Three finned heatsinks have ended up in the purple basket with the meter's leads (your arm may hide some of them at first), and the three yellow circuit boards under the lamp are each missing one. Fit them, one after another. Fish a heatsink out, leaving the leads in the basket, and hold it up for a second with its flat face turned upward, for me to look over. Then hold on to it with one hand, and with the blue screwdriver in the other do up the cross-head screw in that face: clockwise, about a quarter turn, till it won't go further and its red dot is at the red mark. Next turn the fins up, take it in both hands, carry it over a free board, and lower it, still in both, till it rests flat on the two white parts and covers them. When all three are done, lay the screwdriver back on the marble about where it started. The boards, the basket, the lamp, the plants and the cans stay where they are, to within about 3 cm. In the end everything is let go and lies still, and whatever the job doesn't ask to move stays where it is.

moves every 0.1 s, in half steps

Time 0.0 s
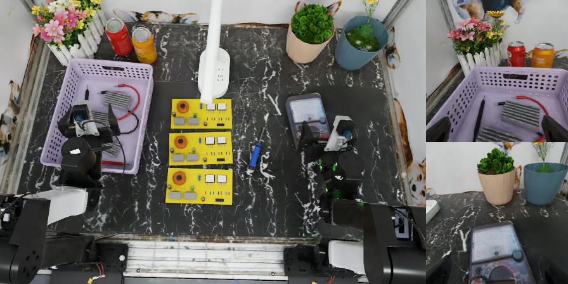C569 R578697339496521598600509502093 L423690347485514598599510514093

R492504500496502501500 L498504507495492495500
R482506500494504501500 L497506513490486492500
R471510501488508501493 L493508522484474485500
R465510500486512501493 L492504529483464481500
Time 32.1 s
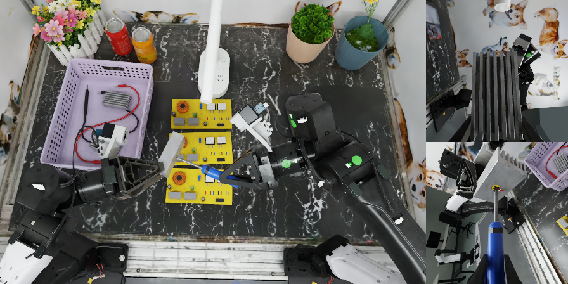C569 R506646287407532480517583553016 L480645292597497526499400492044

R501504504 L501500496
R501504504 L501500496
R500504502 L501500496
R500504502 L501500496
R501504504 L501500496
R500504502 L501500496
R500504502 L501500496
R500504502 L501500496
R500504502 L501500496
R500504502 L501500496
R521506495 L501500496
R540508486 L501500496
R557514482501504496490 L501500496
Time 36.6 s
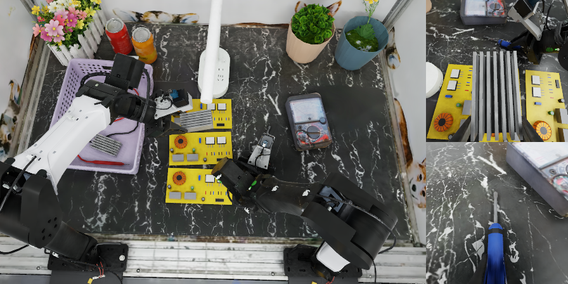C569 R539720325528559576594500465017 L486685333575566503506497400044

R474516486491486498490 L463554499495506530490
R475514483491484498490 L467550491488504526490
R475514481489484496490 L469548489485502524490
R477514481487484497490 L471544489485502524490
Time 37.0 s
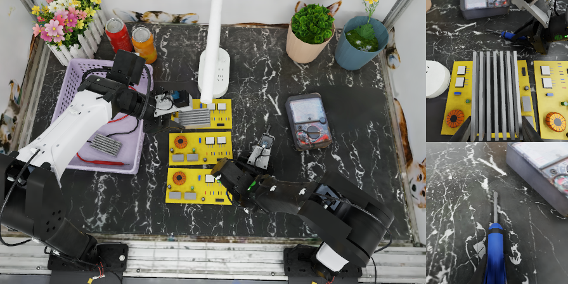C569 R539721325529557577593502464016 L485687336572570504501504400044

R477514481487484497490 L469546489485502524490
R476512479485484497490 L469546489485500524490
R476514479485482497490 L468546487483500523490
R479512480485484497490 L471544482480498521490
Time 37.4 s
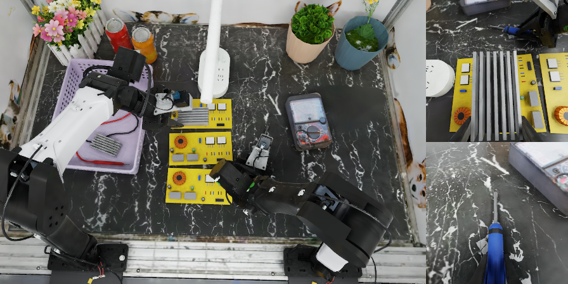C569 R537721325527557577594501466016 L484688338569572505498509400044

R484512485485488497490 L472540478478496520490
R488512486487490499514 L475538473478494518490
R489510488488492503506 L475536473475494516490
R492510492490494502500 L475536473475494516490
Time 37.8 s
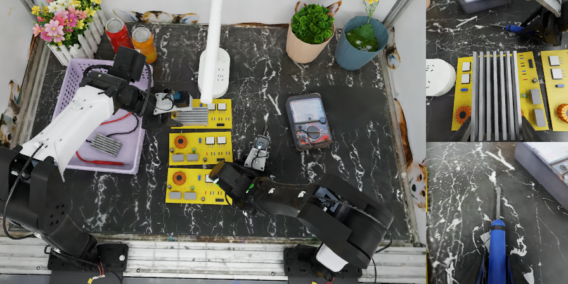C569 R536721323525560576595500470024 L483689339568573505497510401044

R497506497494498501500 L477536473475494516490
R500506498 L479532474477494514490
R501504498 L484524475480496511490
R501504498 L489514480485496508490
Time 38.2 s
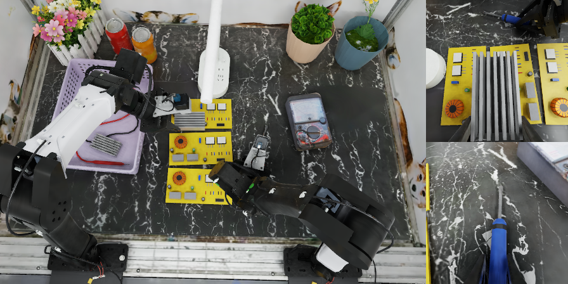C569 R535721323524561576595499470022 L481692337564577501498503400044

R501504498 L492506485491498504490
R501504498 L496502491494498501490
R501504498 L499500496
R502504500
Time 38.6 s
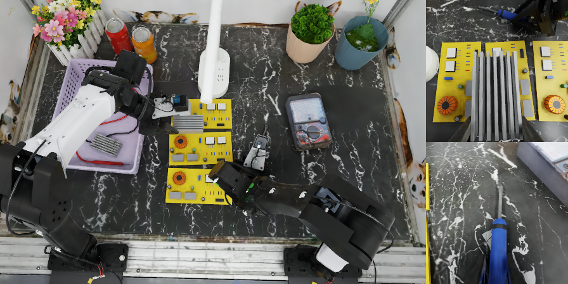C569 R535721323524561575595499470022 L480693335563578499499500400044

R502504500
R502504500
R502504500
hold
R502504500
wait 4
R502504500500500500520
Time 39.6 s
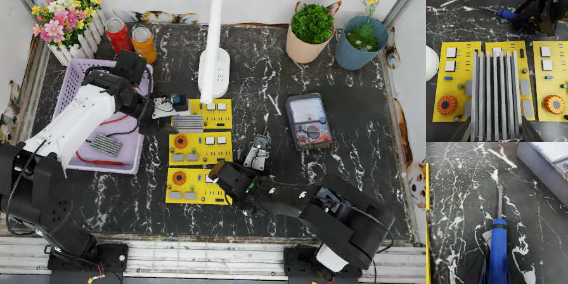C569 R535721323524561575595499470026 L480693335563578499499499400044

R502504500500500500520
R500502498500500500511
hold
hold
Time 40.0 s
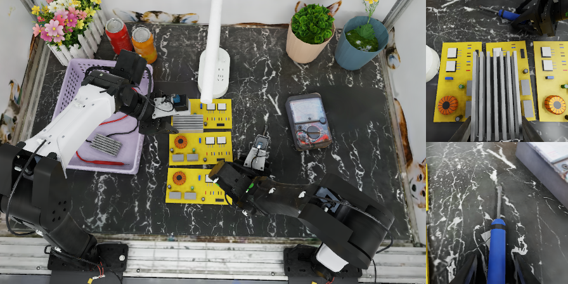C569 R536721323525561576595499470041 L480693335563578499499500400044

hold
R496494501501498504500
R494484501504498507500
R489462507509498512500
R484440510513498520500
R479416515518498522500
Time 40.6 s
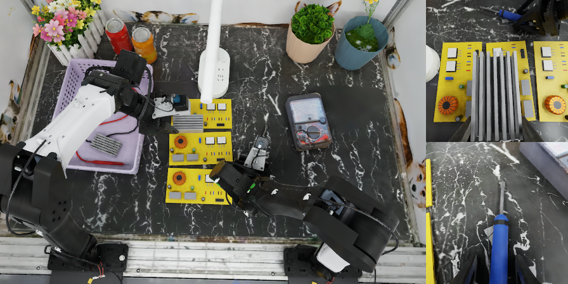C569 R534721322520564574596502472041 L480693335563578499499500400044

R475390526524498523500
R467384535520484516506
R458386541516472508506
R451394543515460503505
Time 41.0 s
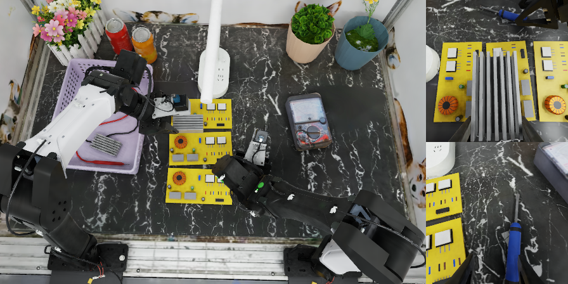C569 R529711323508565575598509482047 L480693335563578499499500400044

R453402544515456501500
R454408542516452500500
R451406545519450504500
R450400549522448507505
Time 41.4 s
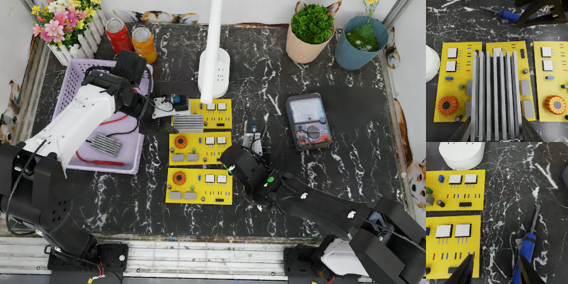C569 R525708325492570571600506506049 L480693335563578499499500400044

R448396549525446509505
R450392551527446510505
R450390549527446510500
R454390548528446512500
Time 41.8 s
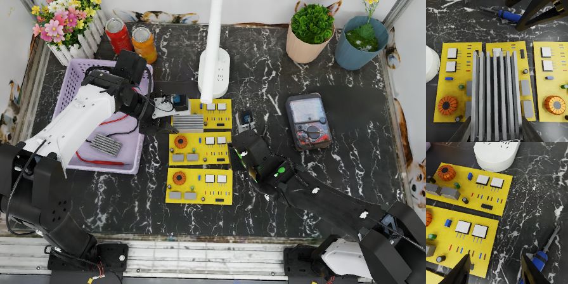C569 R521704328472571564594507532055 L481693335563578499499500400044

R456390548529444511500
R461396542529444511505
R464400539528444512505
R465404535528444512506
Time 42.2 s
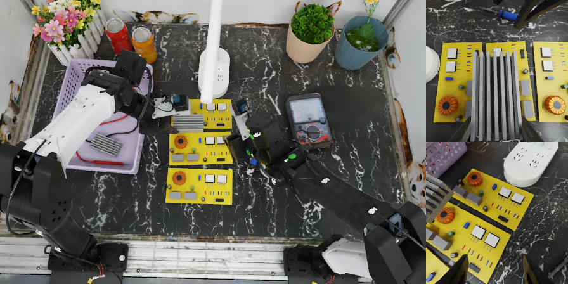C569 R517698332453569555582511556060 L481693335563578499499500400044

R469412532527444510500
R470424530527444508500
R473434525527444508500
R475436524527444508500
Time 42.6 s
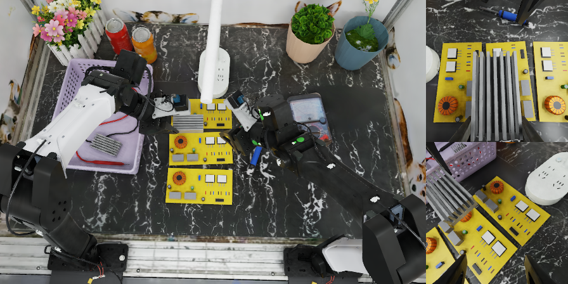C569 R514694334437566540564514576062 L481693335563578499499500400044

R476436522529444508500
R478438520530444507506
R481442515530442507506
R484448510529442508506
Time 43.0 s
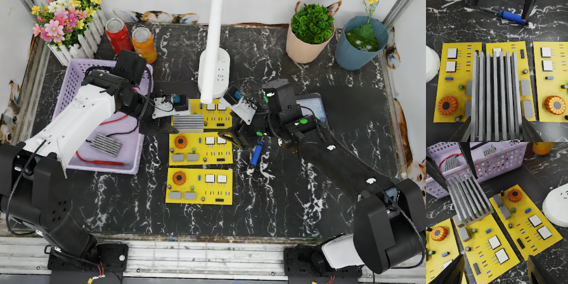C569 R511691335426563523540514591068 L481693335563578499499500400044

R484452510529444508500
R481456505529444510505
R476460502529444510500
R476468502527458510505
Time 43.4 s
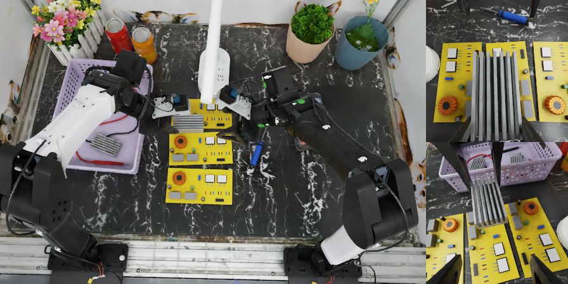C569 R507690335419559505514512598074 L481693335563578499499500400044

R478472503525472509500
R481476505522484507500
R480474513522488505500
R479476517522490505500
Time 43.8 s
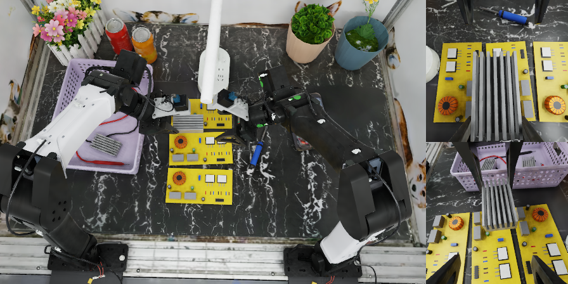C569 R506691333418557498505511599076 L481693335563578499499500400044

R476474518522492505500
R478472518522494505500
R482470521522496505500
R487466524524498505500
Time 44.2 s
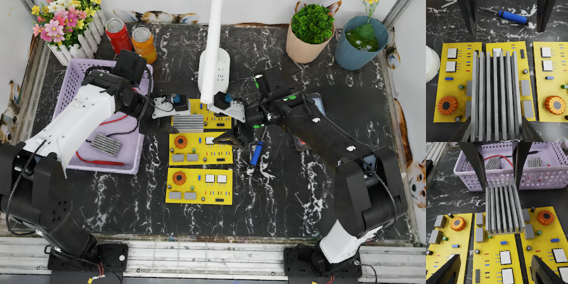C569 R504693332418557495502511599076 L481693335563578499499500400044

R490464527524498505500
R490464527524498505500
R490464527524498505500
R491470523519500504500
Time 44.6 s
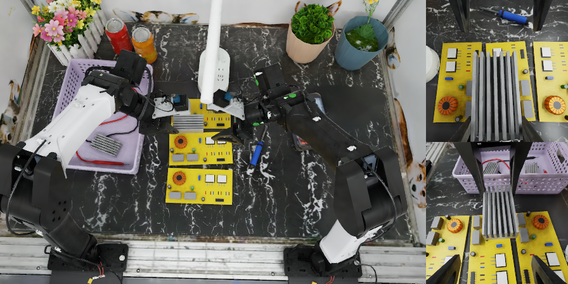C569 R503690334417556497501506600076 L481693335563578499499500400044

R495480514515500501500
R498488507510502500500
R501490506506502499500
R503490503
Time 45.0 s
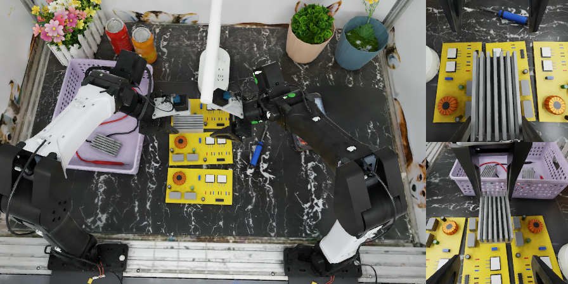C569 R502689335417555499500503600076 L480693335563578499499500400044

R504492501
R502492501
R502494500
hold
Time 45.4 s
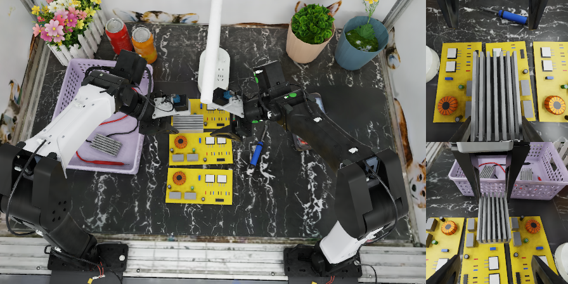C569 R502688336417556500501501600076 L480693335563578499499500400044

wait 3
R487506497502496501500
R474510496504494501500
R470512497505494503500
R467516500505494503500
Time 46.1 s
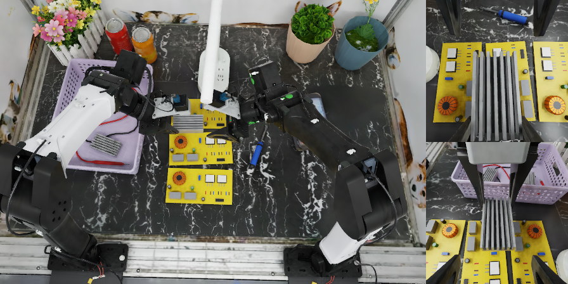C569 R500688335417555499498499600076 L480693335563578499499500400044

R472522505
R477528506
R477532506498498499500
R479536505
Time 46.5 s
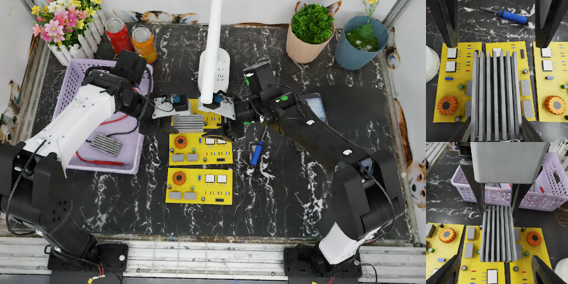C569 R496688334416554499496495600076 L480693335563578499499500400044

R481538505
R479534505
R483530506
R487528507496502499494
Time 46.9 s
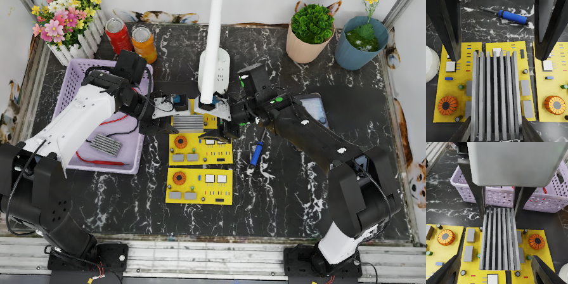C569 R494689334416554499495495600075 L480693335563578499499500400044

R493528506496502499494
R495528505
R495528505
R497530503
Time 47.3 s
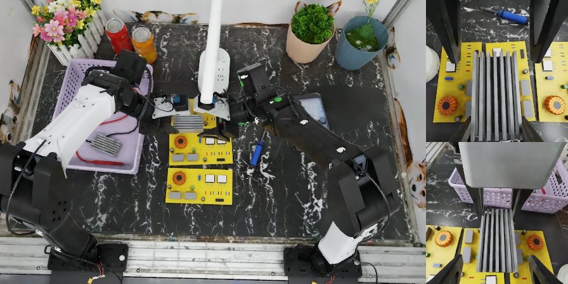C569 R494690335416554499496495600071 L480693335563578499499500400044

R496526501
R498518499496500499486
R500508498498500500486
R501504498500500500492
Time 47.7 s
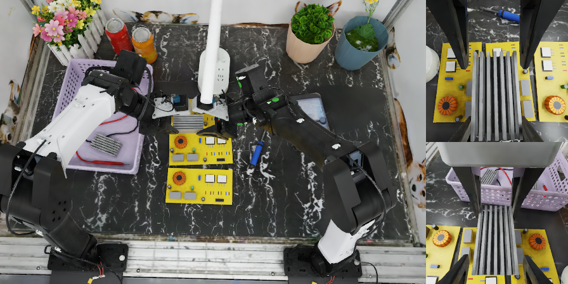C569 R493692335416554499496496600057 L480693335563578499499500400044

R501506498
R503506495
R503504495
R501504498498500500486
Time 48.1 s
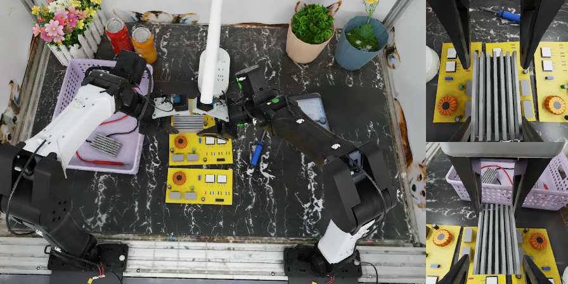C569 R493692335416554499496497600054 L480693335563578499499500400044

R500500498500500500487
R500498500500500500493
hold
hold
hold
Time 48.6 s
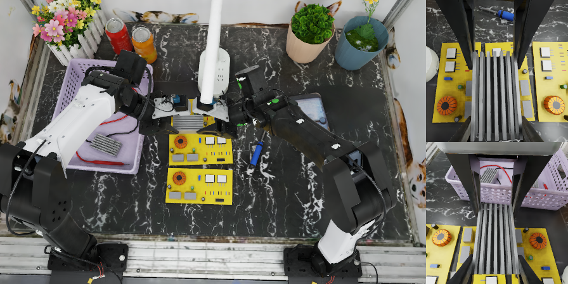C569 R493692335416554499497497600045 L481693335563578499499499400044

R500498498498498500460
R500498498498498500460
R500498498500498500460
hold
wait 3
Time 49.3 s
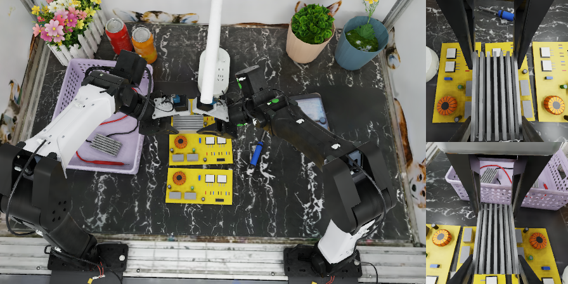C569 R493692335416554499497497600044 L481693335563578499499499400044

hold
hold
hold
hold
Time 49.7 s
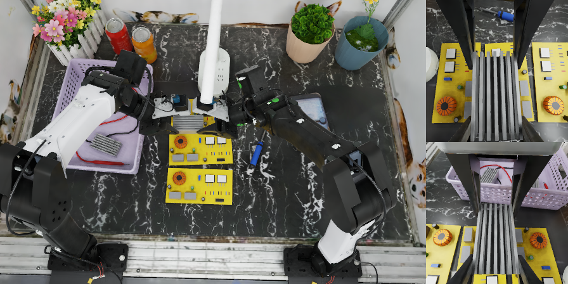C569 R493692335416555499497497600044 L481693335563577499499499400044

R510504514 L510504516
R521510528 L520508530
R533516545499500502490 L534516549
R542522556 L546522565
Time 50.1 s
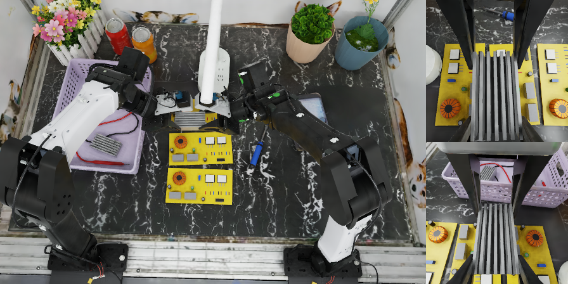C569 R495694339416555498496498600044 L483695339563577498500498400044

R549526558 L550524570500502502490
R549526558 L550524570
R548526556 L547526567
R545530551 L545530561
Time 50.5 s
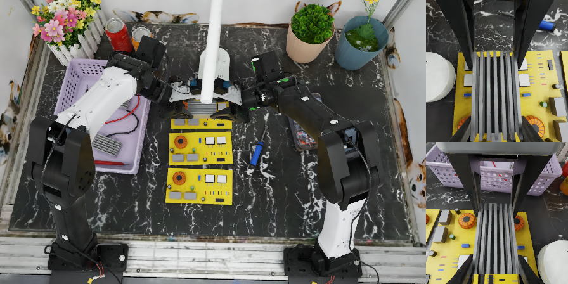C569 R503698350416555499497497600044 L490699350563577498499499400044

R544536547497498503490 L545536557
R544540545 L545540557
R541546542 L541548552499500504490
R537550536 L538550546
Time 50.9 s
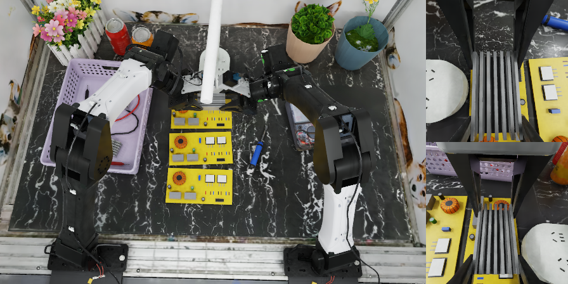C569 R509705359416554499497497600044 L496705359563578498498499400044

R525538521 L526540531
R517538510 L517540521
R512536505 L512538516
R511536510 L512538516
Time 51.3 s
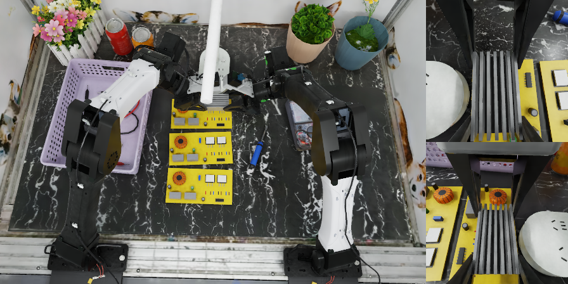C569 R512710361416553498497500600044 L499711361562578496499496400044

R511536510 L512540518
R508532508 L512536516
R507528504 L510532514
R505526503 L507530513
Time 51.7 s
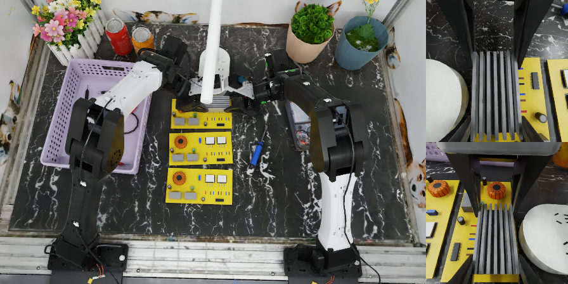C569 R512714362415553497497500600044 L500714361562578496499496400044

R505526503 L507530511
R506530501 L506534507
R506532501 L505536505
R508528498 L505532505
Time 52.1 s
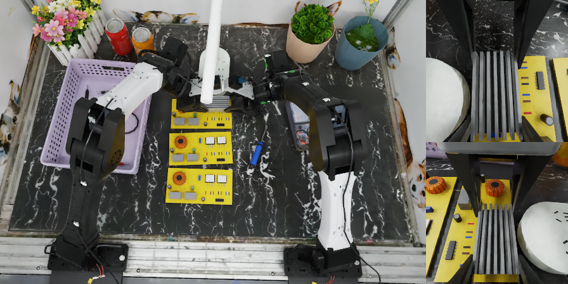C569 R513716363415553498496498600044 L500716362562578498499498400044

R507524496 L505528503
R507520496 L505524503
R507520496 L505522503
R507520494 L505522503
R507520494 L505522503
